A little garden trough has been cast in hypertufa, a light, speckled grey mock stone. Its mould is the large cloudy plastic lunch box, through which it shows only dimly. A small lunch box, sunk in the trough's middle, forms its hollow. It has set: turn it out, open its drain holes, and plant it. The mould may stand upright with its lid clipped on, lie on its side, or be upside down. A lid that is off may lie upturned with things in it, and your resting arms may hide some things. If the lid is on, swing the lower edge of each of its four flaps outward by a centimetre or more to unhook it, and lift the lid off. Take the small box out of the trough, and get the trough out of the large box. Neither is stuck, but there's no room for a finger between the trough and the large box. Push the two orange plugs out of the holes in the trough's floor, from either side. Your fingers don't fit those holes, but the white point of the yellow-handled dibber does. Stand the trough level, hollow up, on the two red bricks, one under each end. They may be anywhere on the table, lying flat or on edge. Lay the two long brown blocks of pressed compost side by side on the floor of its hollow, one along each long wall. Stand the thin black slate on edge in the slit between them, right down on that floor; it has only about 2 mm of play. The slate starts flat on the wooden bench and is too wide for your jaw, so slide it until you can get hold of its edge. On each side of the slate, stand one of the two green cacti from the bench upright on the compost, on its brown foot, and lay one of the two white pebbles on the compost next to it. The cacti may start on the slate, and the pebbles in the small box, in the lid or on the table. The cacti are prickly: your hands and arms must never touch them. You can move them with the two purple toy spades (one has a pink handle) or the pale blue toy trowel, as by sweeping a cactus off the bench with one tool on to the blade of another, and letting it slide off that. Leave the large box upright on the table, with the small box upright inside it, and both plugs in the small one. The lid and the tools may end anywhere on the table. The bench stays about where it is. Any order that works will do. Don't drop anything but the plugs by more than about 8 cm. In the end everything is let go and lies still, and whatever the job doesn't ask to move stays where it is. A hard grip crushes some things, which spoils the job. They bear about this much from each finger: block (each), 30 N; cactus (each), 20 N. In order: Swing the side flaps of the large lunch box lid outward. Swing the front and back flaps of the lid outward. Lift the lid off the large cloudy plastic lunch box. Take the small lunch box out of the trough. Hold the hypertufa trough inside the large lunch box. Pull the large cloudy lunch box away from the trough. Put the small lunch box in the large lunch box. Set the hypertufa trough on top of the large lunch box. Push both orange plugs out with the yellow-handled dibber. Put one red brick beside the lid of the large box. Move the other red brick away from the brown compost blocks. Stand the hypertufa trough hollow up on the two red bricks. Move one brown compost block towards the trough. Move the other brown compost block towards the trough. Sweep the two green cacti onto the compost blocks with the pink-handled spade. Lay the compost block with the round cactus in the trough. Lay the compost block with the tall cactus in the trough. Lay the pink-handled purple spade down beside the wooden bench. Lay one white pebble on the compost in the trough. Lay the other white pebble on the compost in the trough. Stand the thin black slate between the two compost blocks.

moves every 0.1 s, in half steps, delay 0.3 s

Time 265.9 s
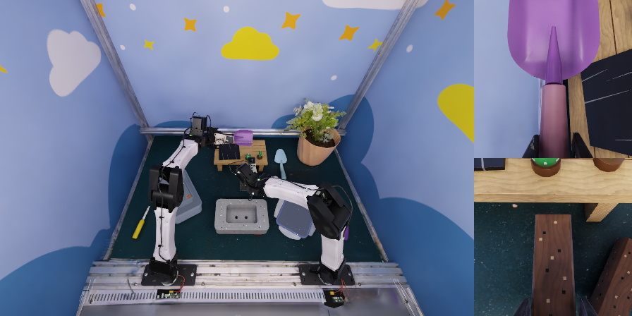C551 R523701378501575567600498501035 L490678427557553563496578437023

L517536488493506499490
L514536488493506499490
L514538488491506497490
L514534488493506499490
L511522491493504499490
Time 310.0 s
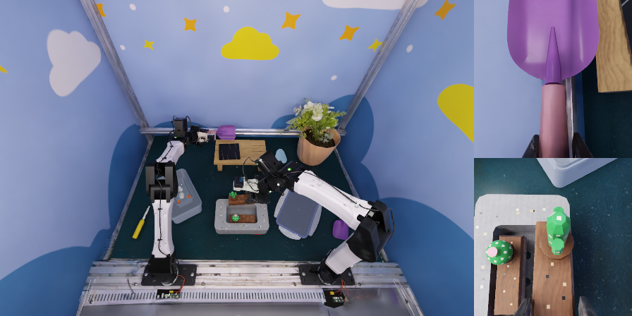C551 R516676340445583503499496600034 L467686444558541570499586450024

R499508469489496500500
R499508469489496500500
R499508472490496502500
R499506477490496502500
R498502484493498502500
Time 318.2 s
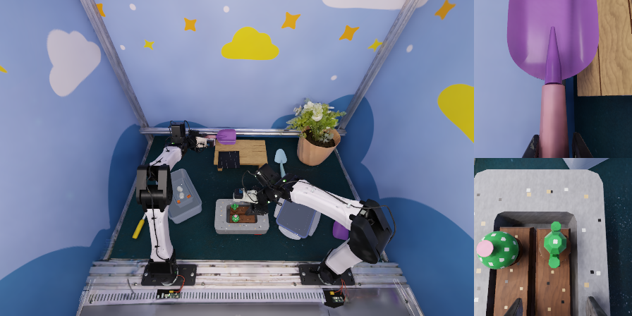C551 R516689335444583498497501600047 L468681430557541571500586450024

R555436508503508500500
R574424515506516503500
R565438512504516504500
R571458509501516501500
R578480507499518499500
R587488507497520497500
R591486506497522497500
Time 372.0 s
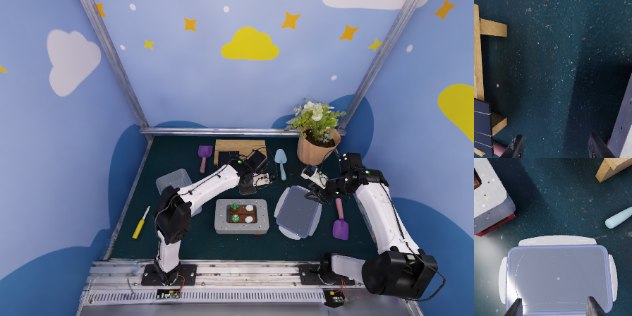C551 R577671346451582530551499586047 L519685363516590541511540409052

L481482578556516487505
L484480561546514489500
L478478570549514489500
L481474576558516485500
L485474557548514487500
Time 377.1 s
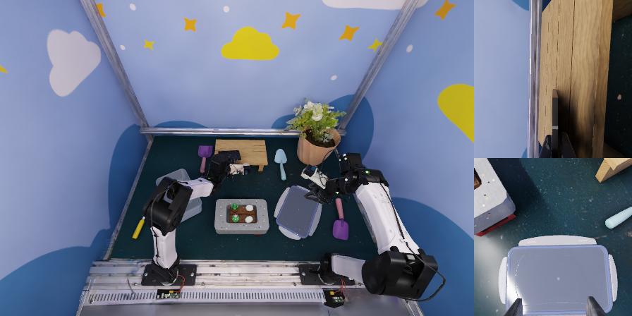C551 R577671346451582530551499586047 L503689401537538585503591458004

L495412444476502499497
L505394431469504495497
L510388419462504491497
L514400401456506491497
L515424385446508493497
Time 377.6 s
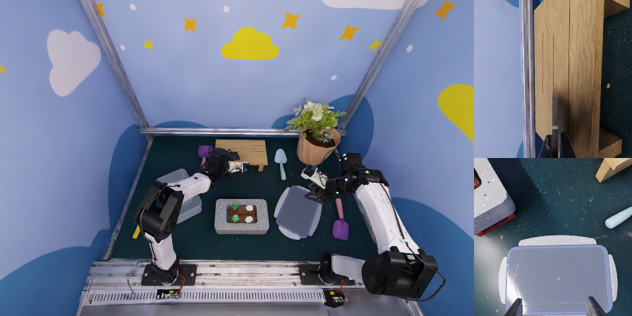C551 R577671346451582530551499586047 L501680397535550579501584446004

L512442377442508495497
L509448371440506496497
L509448365440506496497
L509448368445506495497
L507452372447506495497
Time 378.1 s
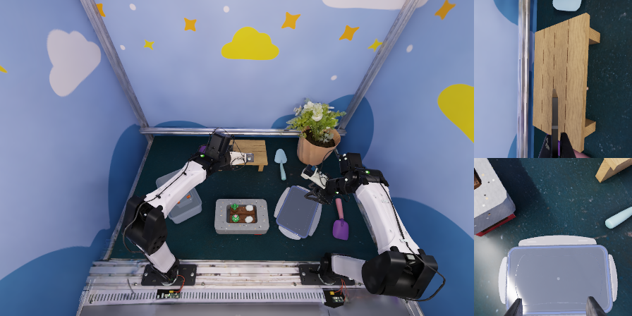C551 R577671346451582530551499586047 L505662381540567562503567426004

L504470391455504496497
L507480391455504496497
L511484392453504497497
L514486403459506497497
L518488402457506496497
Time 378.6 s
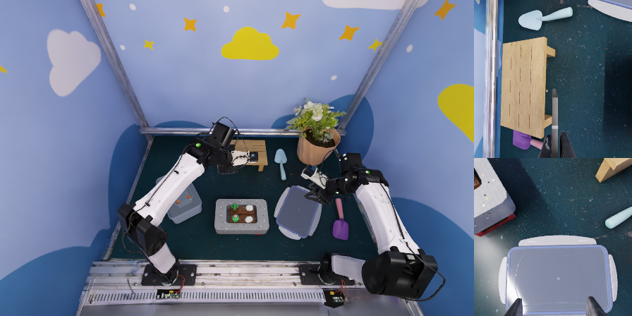C551 R577671346451582530551499586047 L507651361543581540503542409004

L518494396456504497497
L518496405459504497497
L520500409460504496497
L516504419464504494497
L516506427467504494497
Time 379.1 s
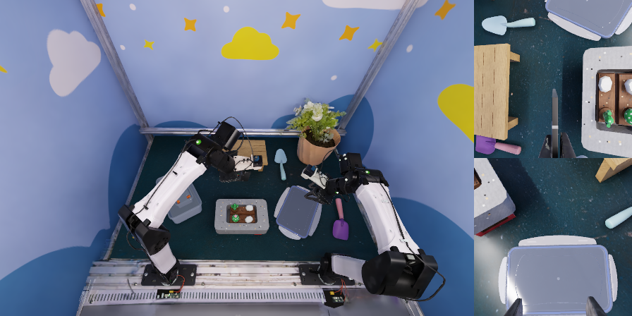C551 R577671346451582530551499586047 L511648347545586522502523403004

L516504436473504494497
L513504449479504494497
L509510459483504498497
L505514463486504498497
L505514466489504498497
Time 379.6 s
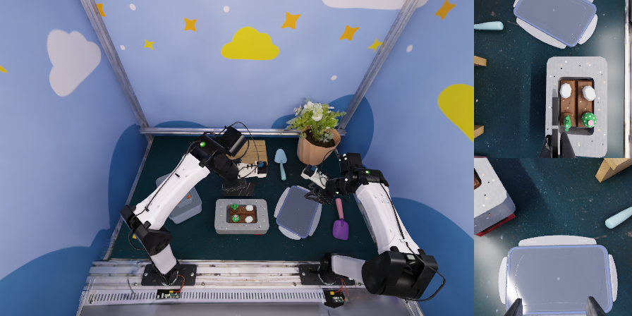C551 R577671346451582530551499586047 L514649337547588508502508400004

L505512469490504496497
L506504473496504493497
L506498473497504492497
L506494473498506490497
L506486476500506492497
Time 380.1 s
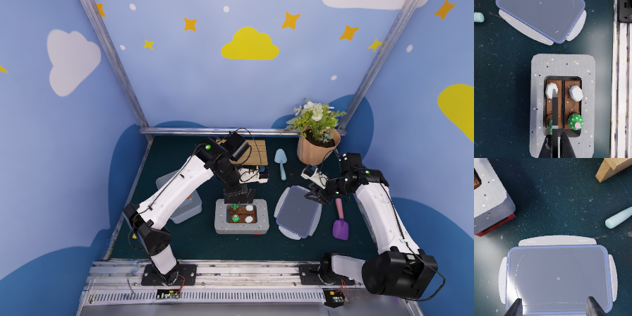C551 R577671346451582530551499586047 L514655334544590501503500400004

L505484480500506492497
L505484480500504492497
L504482481500504492497
L504482481500504492497
L502486483501504493497
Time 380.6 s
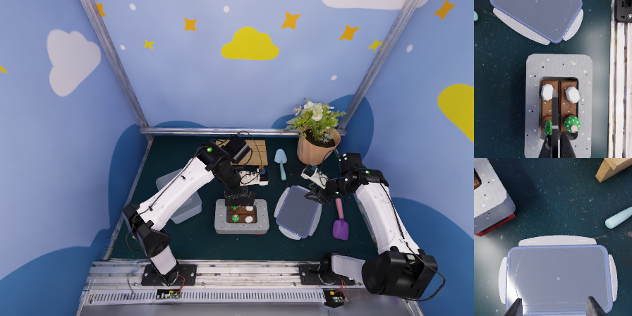C551 R577671346451582530551499586047 L514656333545590500503499400004

L501492490
L501498496
hold
L501504501
L500504503
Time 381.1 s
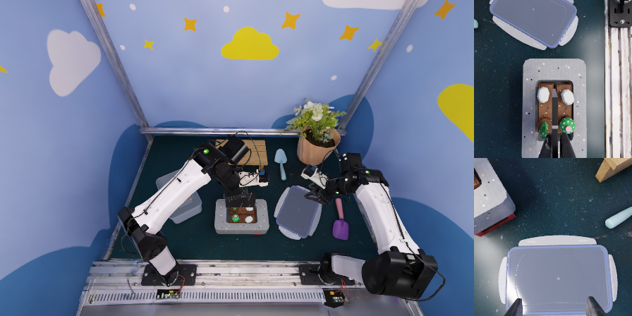C551 R577671346451582530551499586047 L515653330548588500501500400004

L500504503
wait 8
L500504500
L501506499
L501506499
L503504497500500497497
L503510497
L503514497
L501502496
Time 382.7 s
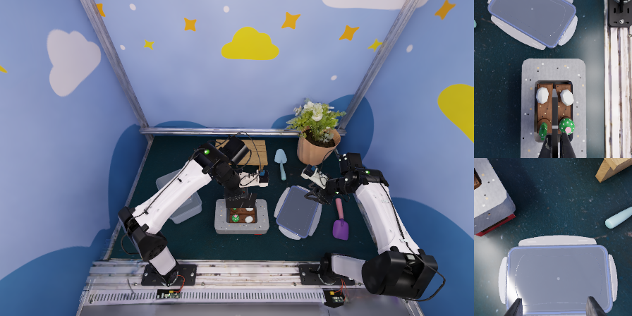C551 R577671346451582530551499586047 L515655330548588500501499400004

L503494497505500494497
L501490496507500493497
L500494494505500494497
L500496494504502496497
L501496496505502494497
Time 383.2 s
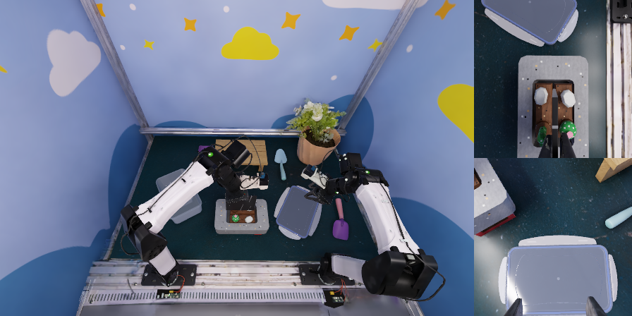C551 R577671346451582530551499586047 L515660331547588498501498400004

L501498496505500494497
L500494494503500494497
L501484496504500493497
L501480496505500494497
L500480494505500494497
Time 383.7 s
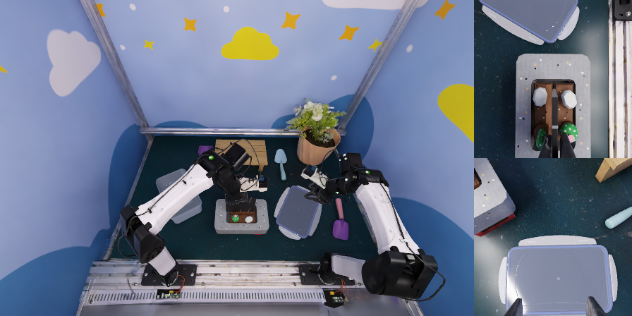C551 R577671346451582530551499586047 L515663330546589498501497400004

L498480493504500496497
L498482493
L500484494
L500490497
L500496500
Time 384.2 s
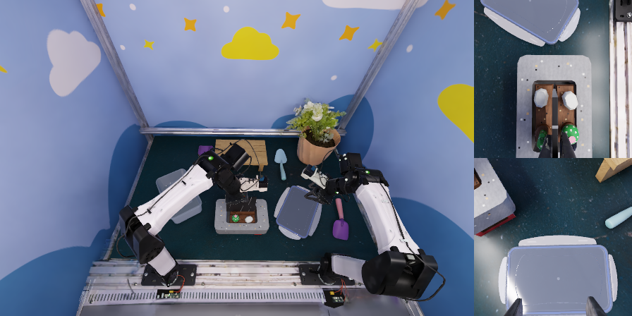C551 R577671346451582530551499586047 L515662330548588500501499400004

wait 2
L500504500
L500510500
L500512500
L497518500
L499520501
L499520501
L500520503
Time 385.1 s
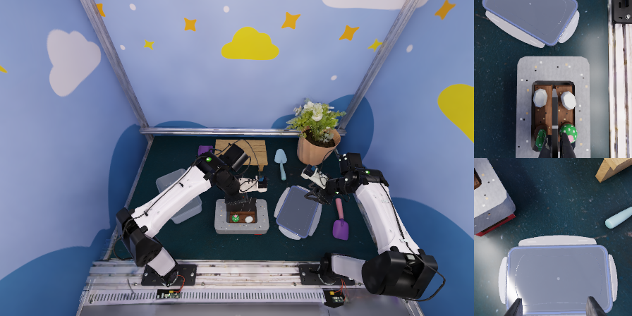C551 R577671346451582530551499586047 L515663330548588500501499400004

L500520503
L500518503
L502518504
L502518504
L502516504
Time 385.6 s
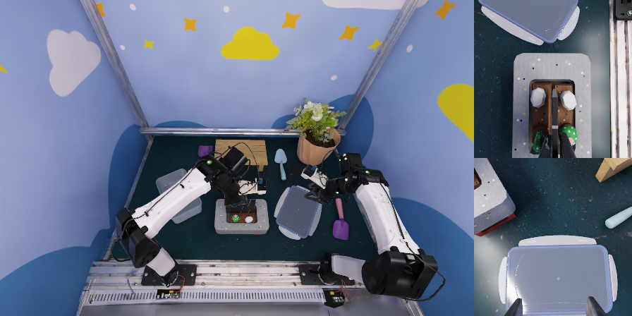C551 R577671346451582530551499586047 L515666329548588500501499400004

L500516503
L500518503
L500518503
L500518503
L500520503
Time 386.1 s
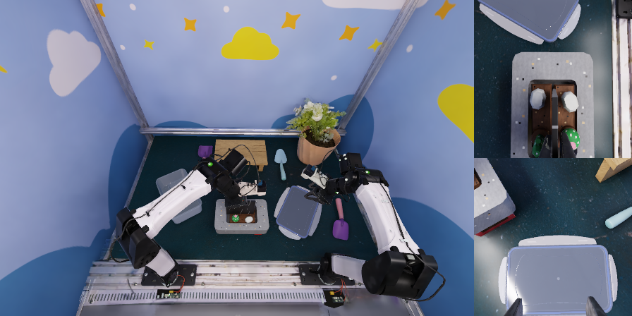C551 R577671346451582530551499586047 L515669330548588500501499400004

L500520503
L501520501
L503520503500500503497
L503520500500500506497
L504524501499502507497
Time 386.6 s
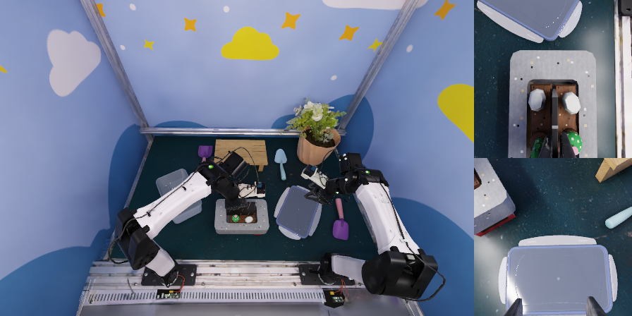C551 R577671346451582530551499586047 L515671330549587500501500400004

L504530501499500510497
L504532501498500511497
L506538503498500514497
L506542503496500516497
L503540503496500516497
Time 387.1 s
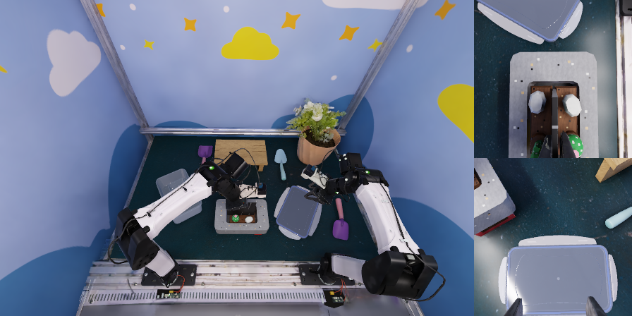C551 R577671346451582530551499586047 L516671330548588501500501400004

L501538501496500516497
L501538501495500514497
L500536503495498514497
L499538501496498513497
L497538500496500510497
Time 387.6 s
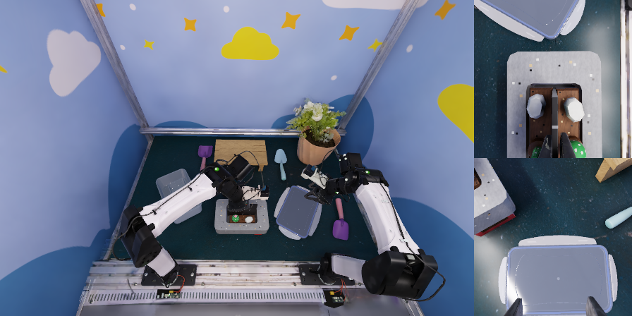C551 R577671346451582530551499586047 L517675330544590501500501400004

L496538502496500510497
L496538502496500510497
L496536502496500510497
L494534500496500510497
L494534500496500510497
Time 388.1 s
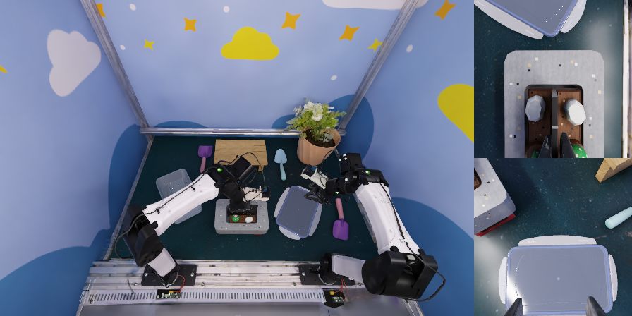C551 R577671346451582530551499586047 L518676330543590501500501400004

L494534500496500510497
L494530500497500509497
L494522500497500509497
L493518499497500506497
L500500500500500500497
hold
